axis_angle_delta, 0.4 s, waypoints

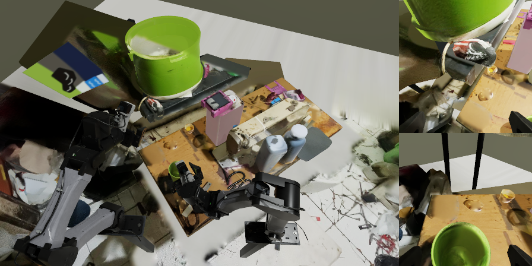R 197 67 132, 83 48 -27, 52 -85 5, 91. L 281 234 327, 83 -27 -49, -38 -91 -15, 92. Camera -190 -31 993, 55 3 -83, 5 -100 0

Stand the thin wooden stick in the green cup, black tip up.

right position: -0.9 -4.7 1.0; rotation: -0.97 0.26 0.02 21.6; gripper: 9.2
left position: 1.2 4.3 -2.0; rotation: 0.12 0.89 0.44 18.8; gripper: 9.2
